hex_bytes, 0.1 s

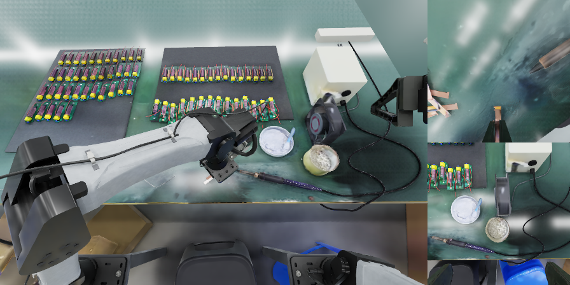R 324 269 195, 0 89 47, 100 0 0, 92. L 2 533 175, 4 100 3, 61 0 -79, 6. Camera 573, -2 90 44, 100 2 0

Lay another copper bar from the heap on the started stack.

8008008008008008000007FA80380C80D7F0804FFF
